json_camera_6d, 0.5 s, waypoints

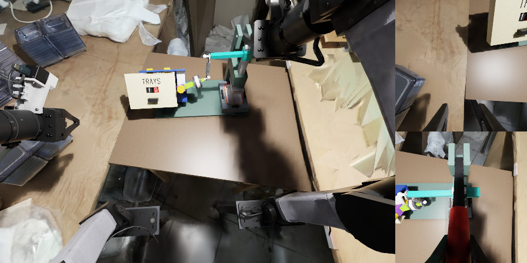R 153 -191 401, -5 -19 98, 100 -5 4, 24. L -324 -25 415, 3 -13 99, 100 8 -2, 38. Camera 599, 1 -41 -91
{"right": {"position": [0.153, -0.191, 0.401], "rotation": [-0.040, -0.981, -0.192, 0.998, -0.048, 0.037], "gripper": 0.024}, "left": {"position": [-0.324, -0.025, 0.415], "rotation": [0.078, -0.989, -0.128, 0.996, 0.082, -0.023], "gripper": 0.038}}

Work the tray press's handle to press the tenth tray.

{"right": {"position": [0.153, -0.193, 0.402], "rotation": [-0.042, -0.982, -0.183, 0.998, -0.049, 0.035], "gripper": 0.055}, "left": {"position": [-0.324, -0.025, 0.415], "rotation": [0.078, -0.989, -0.126, 0.996, 0.082, -0.022], "gripper": 0.038}}
